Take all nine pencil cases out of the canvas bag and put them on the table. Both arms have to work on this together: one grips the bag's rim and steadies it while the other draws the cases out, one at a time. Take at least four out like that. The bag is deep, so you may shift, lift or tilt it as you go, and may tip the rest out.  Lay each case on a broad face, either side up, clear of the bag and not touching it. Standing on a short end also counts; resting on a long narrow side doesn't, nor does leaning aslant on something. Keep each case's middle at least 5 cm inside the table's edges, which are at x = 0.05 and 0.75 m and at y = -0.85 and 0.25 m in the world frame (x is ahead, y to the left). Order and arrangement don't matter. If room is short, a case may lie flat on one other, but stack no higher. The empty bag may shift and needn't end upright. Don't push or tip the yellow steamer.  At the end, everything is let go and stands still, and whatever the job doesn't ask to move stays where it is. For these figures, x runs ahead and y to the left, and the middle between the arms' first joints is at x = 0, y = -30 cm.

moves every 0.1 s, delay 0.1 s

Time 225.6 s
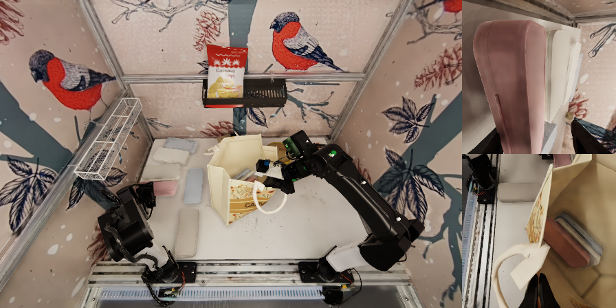C550 R528649336436577504503497600004 L402709370499555584500416555065

L501498493
L501497487
L501496480
L504496475
L506494475
L507492476499502499500
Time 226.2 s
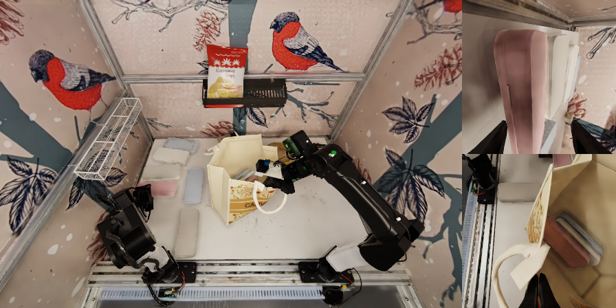C550 R528649336436577504503497600004 L400707365497554584499416554065

L508477480498503498500
L509464482498503497500
L523463487499505501494
L535467492500507505494
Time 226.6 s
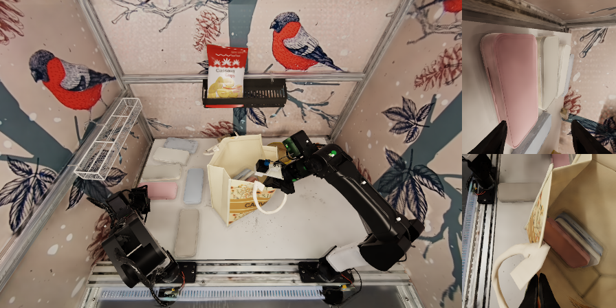C550 R528649336436577504503497600004 L400698360496552585501415552064

L550474494499509508489
L557477495498510510489
L557475495498511512489
L553473496497510513489
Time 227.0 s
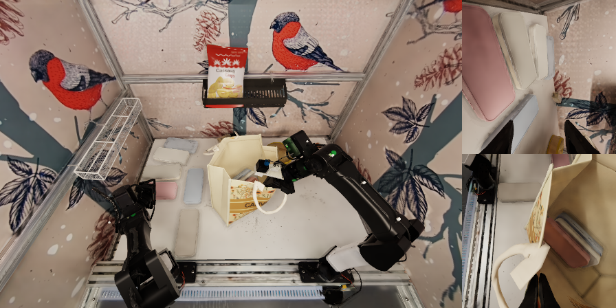C550 R528649336436577504503497600004 L416683360502545589518412544050

L548468499496511515489
L544460503497512517489
L541455505498513518489
L540457505497513519489
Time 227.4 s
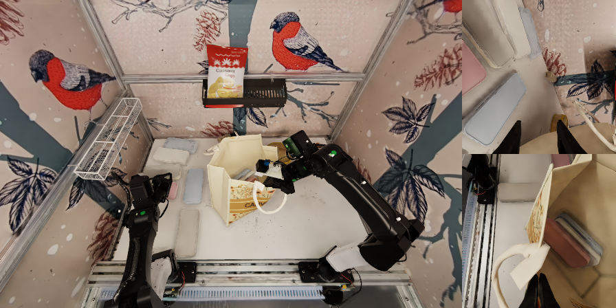C550 R528649336436577504503497600004 L435670362512543589538415536033

L539461506495514519489
L538464506494515520489
L536467506494515520489
L536468505494516521490
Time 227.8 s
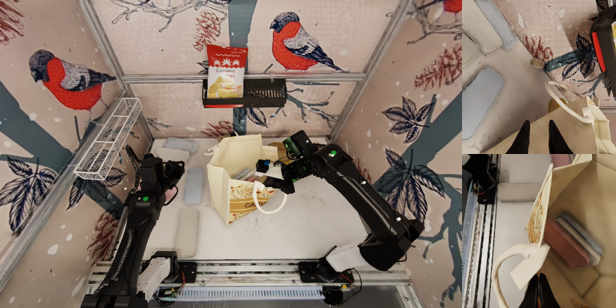C550 R528649336436577504503497600004 L451653367522545587558422525017

L536471505493517521492
L536473505493518521500
L535479503492518521500
L536483501492519521500
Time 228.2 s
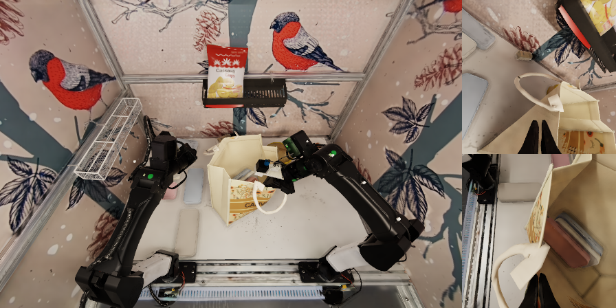C550 R528649336436577504503497600004 L466639372531550581574434512004

L535490500491519521500
L535494499491519521500
L522502495492514517500
L522508494491514518500
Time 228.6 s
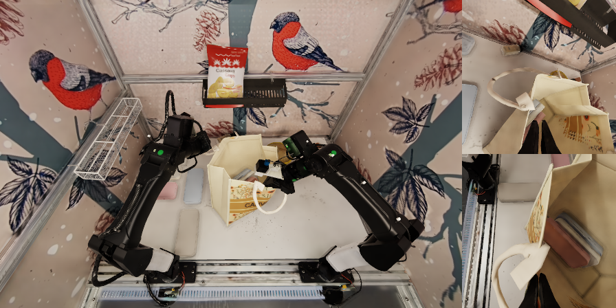C550 R528649336436577504503497600004 L478631375537557573584446499004

L525511494491515519500
L534514497491519519500
L537523496490520520500
L521525492490514517500
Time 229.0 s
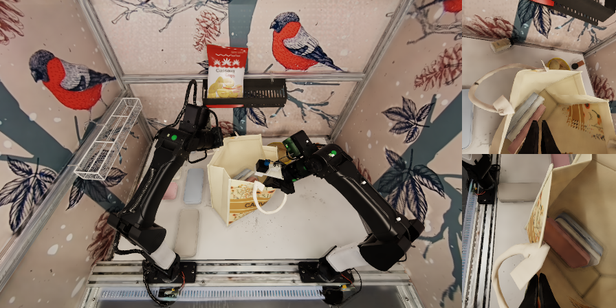C550 R528649336436577504503497600004 L490630377540565564590458487004

L518528490490514516500
L517531490491515516500
L515525492493513514500
L517533491491515514500
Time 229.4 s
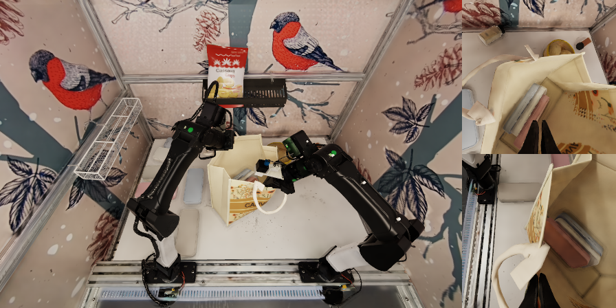C550 R528649336436577504503497600004 L500638377540576552592470474004

L516538491490516515500
L512532491491514512500
L511537489491515513500
L509541487490516513500
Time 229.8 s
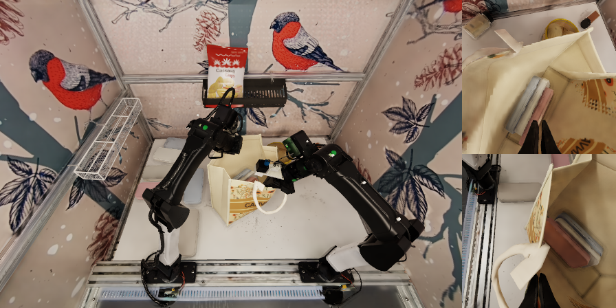C550 R528649336436577504503497600004 L505648378537583542591478463004

L508536487491515511500
L506543485488516512500
L504550482487516513500
L502548481487515513500
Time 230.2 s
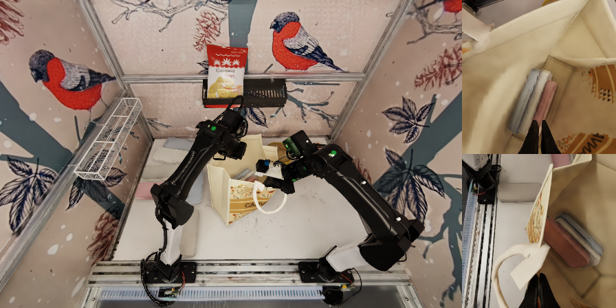C550 R528649336436577504503497600004 L508657377534588533587484453004

L501550479487515513500
L501549479488516512500
L499548479488515511500
L499549480488515511500
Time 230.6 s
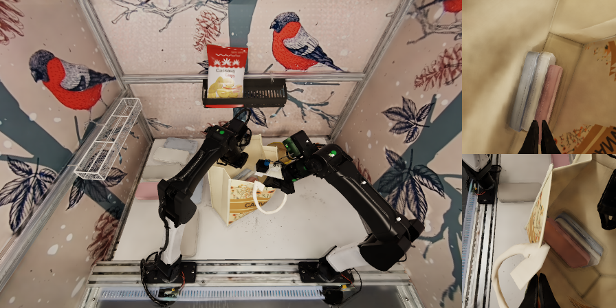C550 R528649336436577504503497600004 L508671373527594519581488443004

L499548481489516510500
L499540482490513509500
L499538482490512508500
L499536482491512508500
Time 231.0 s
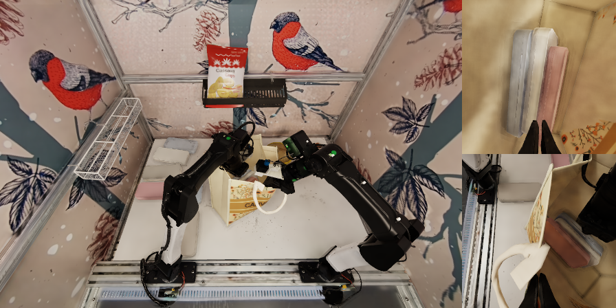C550 R528649336436577504503497600004 L508683369520598508574490434004

L497533482491511508500
L497530483491509507500
L498527485493507506500
L498527486494504504500
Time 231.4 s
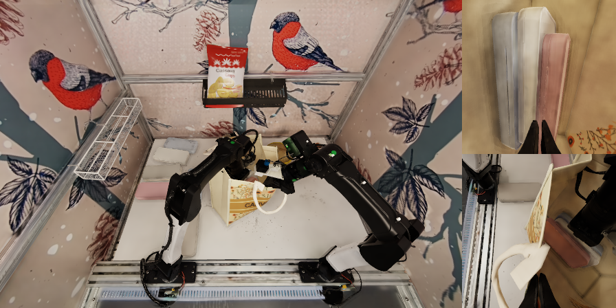C550 R528649336436577504503497600004 L508691367516599502569490428004

L499527485495503504500
L500526487496502503500
L500516489497502502500
L499509491497501502500
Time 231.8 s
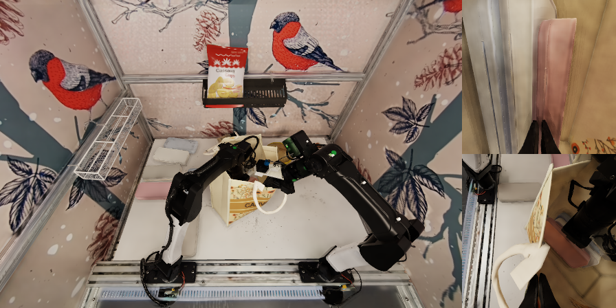C550 R528649336436577504503497600004 L508698365514599500568490427004

L503508487497501502500
L507507482497501503500
L511505478497501503500
L513504475496501502500
